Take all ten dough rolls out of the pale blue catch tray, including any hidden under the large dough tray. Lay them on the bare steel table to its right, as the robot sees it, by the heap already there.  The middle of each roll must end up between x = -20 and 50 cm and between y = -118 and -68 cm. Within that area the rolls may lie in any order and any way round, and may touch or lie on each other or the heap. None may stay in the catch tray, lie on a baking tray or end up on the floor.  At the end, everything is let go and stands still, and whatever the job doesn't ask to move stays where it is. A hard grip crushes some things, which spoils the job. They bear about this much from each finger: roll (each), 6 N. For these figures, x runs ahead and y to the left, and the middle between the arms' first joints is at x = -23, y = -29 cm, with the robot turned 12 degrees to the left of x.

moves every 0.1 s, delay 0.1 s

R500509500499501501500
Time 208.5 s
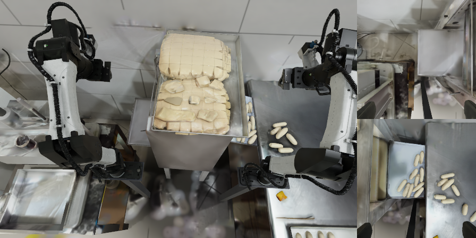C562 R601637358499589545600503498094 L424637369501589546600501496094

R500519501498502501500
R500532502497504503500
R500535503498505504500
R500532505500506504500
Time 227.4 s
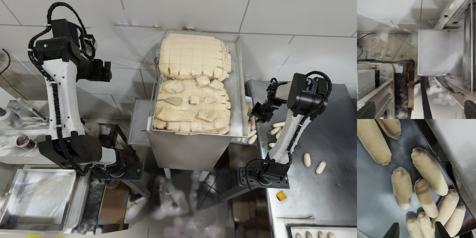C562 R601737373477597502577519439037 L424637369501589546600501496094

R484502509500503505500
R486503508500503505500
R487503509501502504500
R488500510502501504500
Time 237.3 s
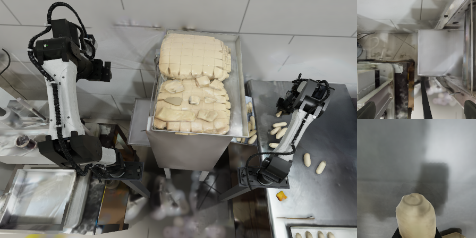C562 R648752391494600500589506455027 L424637369501589545600501496094

R508514501499500496510
R506509501500500497500
R506504503501500497500
R506502504
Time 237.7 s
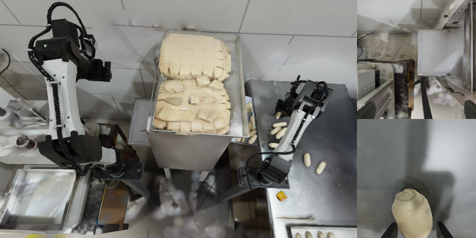C562 R649755390495600499589504455040 L424637369501589545600501496094

R505502503
R504502502
R503502501
R501502501
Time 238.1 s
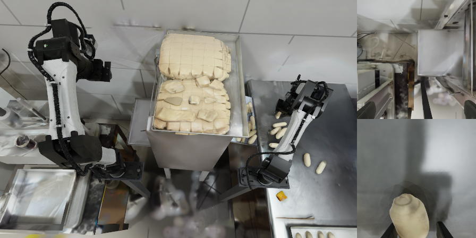C562 R650755391497600500589502455040 L424637369501589545600501496094

hold
hold
hold
hold
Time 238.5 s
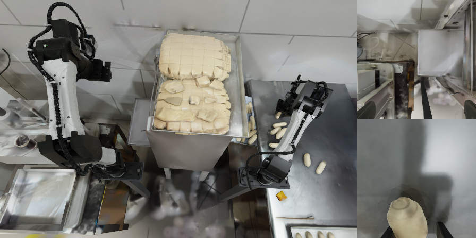C562 R650755391498600500589502455040 L424637369501589545600501496094

hold
R499490500
R499480500
R492460496500499502500
R485440492500498504500
R473436486501497506495
R465441485502496507495
R457455481502495508500
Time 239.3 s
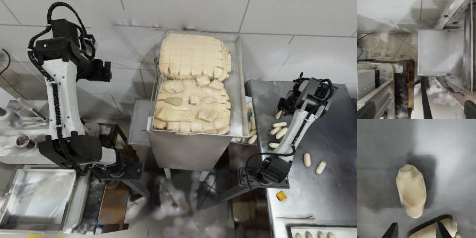C562 R648745388497600499589502455038 L424637369501589545600501496094

R462473485501495508500
R458481487502495509500
R457482490504495509500
R452480486506495509500
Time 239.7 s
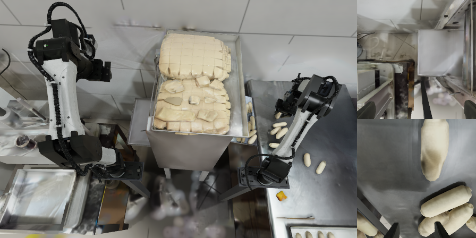C562 R638741380491599496591507458036 L424637369501589545600501496094

R462478496507496507500
R463478499508496507500
R461480498509496507500
R453481489507496509500
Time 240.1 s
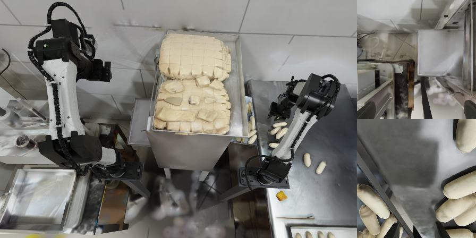C562 R628739375485599496592512462036 L424637369501589545600501496094

R461481493507496508500
R462482496507497508500
R460484494508498508500
R456485489506498508500
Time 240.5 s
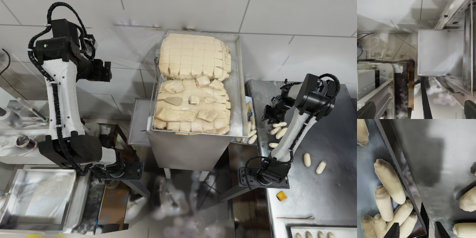C562 R617738370480598497593518467036 L424637369501589545600501496094

R457489491506498507500
R465491498506499506500
R471493500506501506500
R476493501506502505500
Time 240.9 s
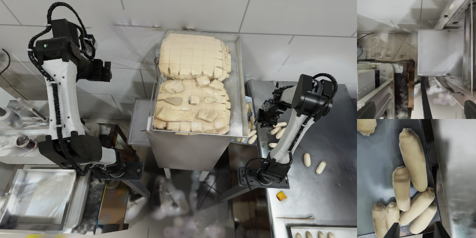C562 R607739365477597497593521471036 L424637369501589545600501496094

R480494502506502505500
R483494504505501504500
R486495506505501504500
R487495504504501504500
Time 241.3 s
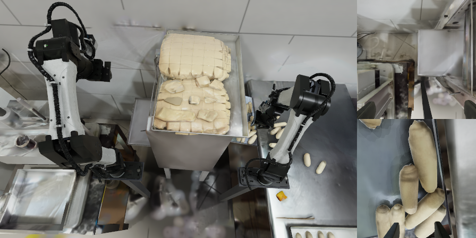C562 R604741365476597499593523471036 L424637369501589545600501496094

R487495501503501504500
R487495499502501505500
R486495497501501505500
R487494497501501505500
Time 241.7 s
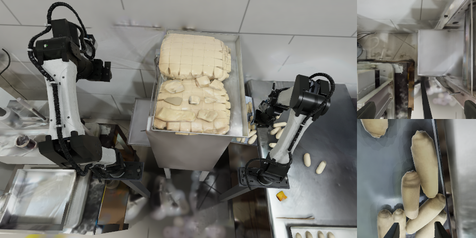C562 R604741367476597501593523471036 L424637369501589545600501496094

R487494496500501505500
R487494496500501505500
R488497498500501504500
R491499500
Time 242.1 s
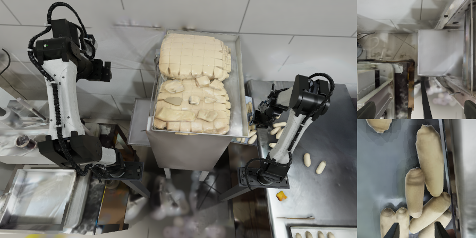C562 R602741366474597501592525471036 L424637369501589545600501496094

R495501502
R498501502
hold
hold
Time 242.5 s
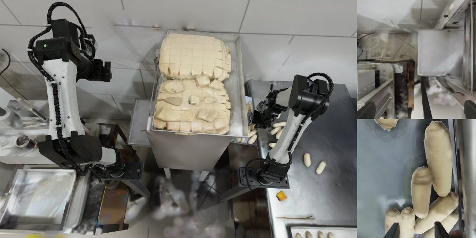C562 R600742366473596501592527470036 L424637369501589545600501496094

hold
hold
R499505503502500500500
R499510507503500499500
R498514507503500499500
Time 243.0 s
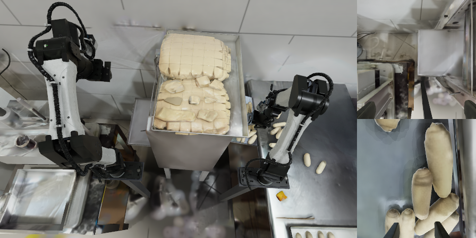C562 R600742367473596503592527470036 L424637369501589545600501496094

R498519505
R497521501
R497521500
R497519501
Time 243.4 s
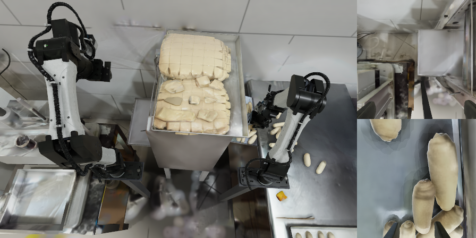C562 R599746368473596505592527471036 L424637369501589545600501496094

R497518501
R497516501
R497515501
R498512501
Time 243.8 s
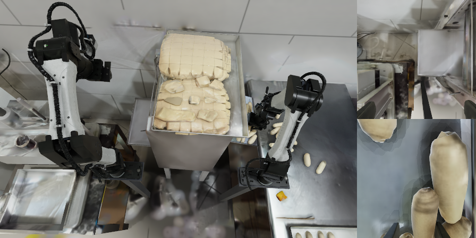C562 R598750368473596505592527471036 L424637369501589545600501496094

R499511500
R499509498
R499508496498500500500
R498507495
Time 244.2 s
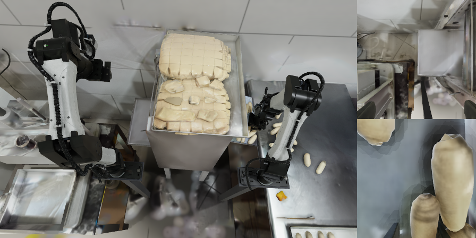C562 R598751369474596506592527471036 L424637369501589545600501496094

R498507494
R499506494
R499506494
R499507494498500501483
R499506495498500501483
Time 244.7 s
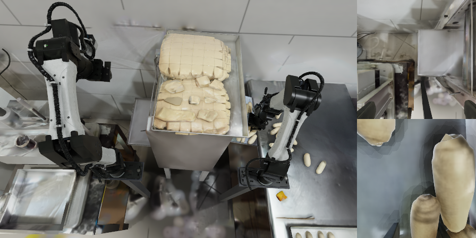C562 R598752368474596505592527471032 L424637369501589545600501496094

R499504497499500500491
R500502498
R500502498
R500502498
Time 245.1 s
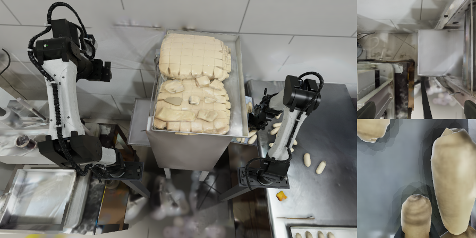C562 R598753368473596505592527471021 L424637369501589545600501496094

R500501498
R500501498
R501497498
R502493498
R504484498
R507474498499500501500
R509466497
R509459498
R509464501
R507473502
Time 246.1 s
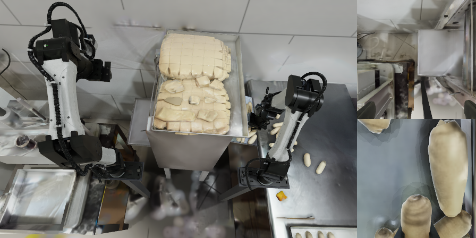C562 R598748367473596503592527470020 L424637369501589545600501496094

R504481501
R504483501
R504483503
R505483504
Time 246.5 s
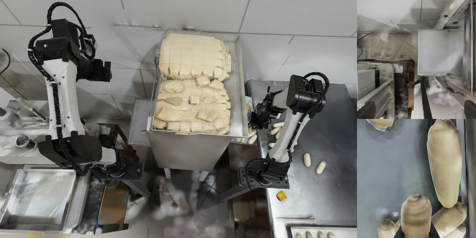C562 R599746366472596502592527470020 L424637369501589545600501496094

R504485505
R503489505
R501495503
hold
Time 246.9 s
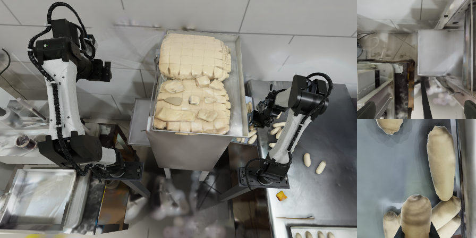C562 R600742367472596503592527471020 L424637369501589545600501496094

R501500502
R501500503
R501500503
R501500503
R501500503
R501500503
R501500503
R501500502
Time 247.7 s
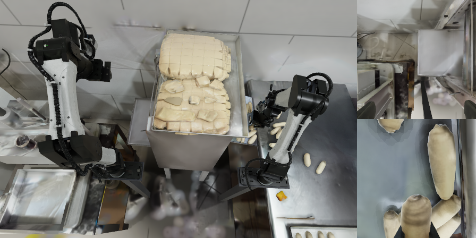C562 R600742367472596503592527471020 L424637369501589545600501496094

hold
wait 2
R508499493500501499500
R515497486500501498500
R524495476500501497500
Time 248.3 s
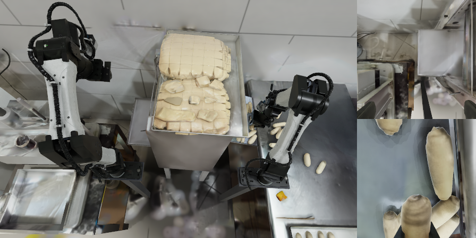C562 R601742367472596504591527470020 L424637369501589545600501496094

R529494468499501495500
R531495464499501494500
R523498473498499494500
R524500472498499493500
